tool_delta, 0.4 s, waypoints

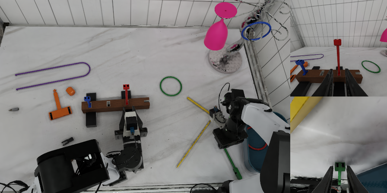R 348 832 202, 8 97 -22, 95 -1 32, 31. L -9 719 285, -13 -4 99, 99 1 13, 26. Camera 849, 6 90 42, 100 -6 0

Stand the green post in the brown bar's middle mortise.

R502502501500499500501 L500500500500500500501
